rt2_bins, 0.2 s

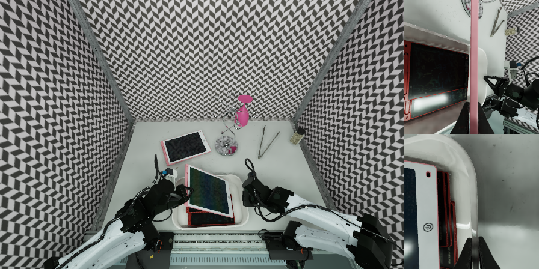R 172 -131 73, 36 23 -91, 4 -97 -23, 8. L 154 123 212, 51 -62 -60, 6 -67 74, 6. Camera -108 69 910, 63 1 -78, 0 -100 -1

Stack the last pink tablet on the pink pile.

0 128 128 128 128 128 128 255 128 136 153 112 123 123 255
